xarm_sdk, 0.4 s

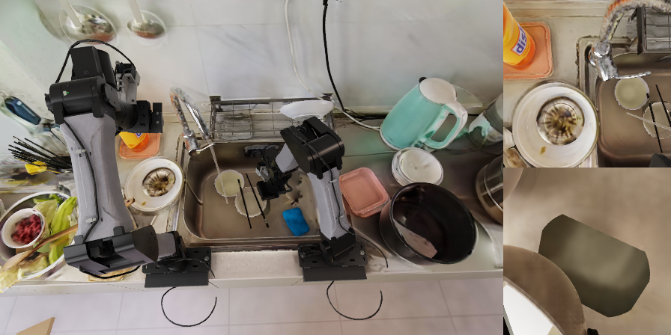R 248 -46 -128, -8 32 -94, 30 -89 -33, 5. L 278 268 326, 50 -1 -87, -1 -100 0, 92. Camera -140 8 848, 47 -1 -88, -3 -100 -1
right.set_servo_cartesian([248.4, -45.9, -128.4, -160.5, -1.4, 18.2])
right.set_gripper_position(48)
left.set_servo_cartesian([277.7, 268.4, 325.9, 179.9, -30.0, -0.4])
left.set_gripper_position(850)

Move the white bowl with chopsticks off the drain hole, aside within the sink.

right.set_servo_cartesian([237.7, -15.6, -133.8, -160.3, -0.2, 37.2])
right.set_gripper_position(0)
left.set_servo_cartesian([277.7, 268.4, 326.0, 179.9, -30.0, -0.4])
